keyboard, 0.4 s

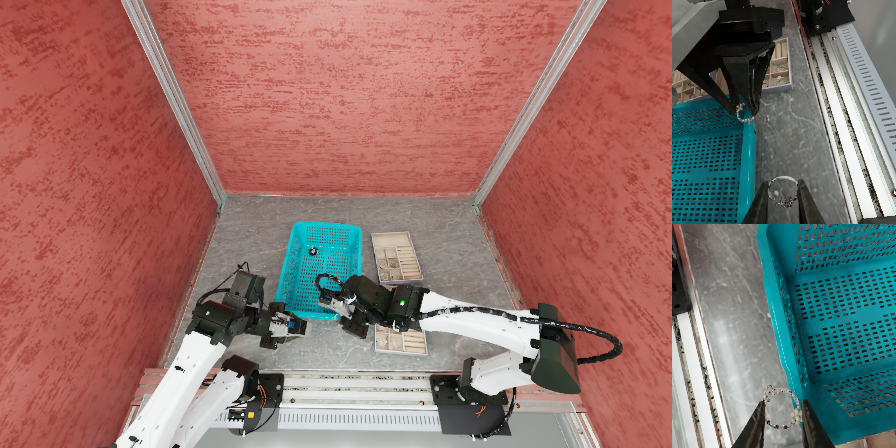R 18 729 269, -52 83 21, 31 -5 95, 28. L -84 694 223, 76 65 5, -13 24 -96, 22. Camera 880, 0 77 63, 100 0 0

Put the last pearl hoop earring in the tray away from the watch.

R> d35 r1 w31 q3 l1 x6 L> d46 f11 s1 k1 q1 j5 x4
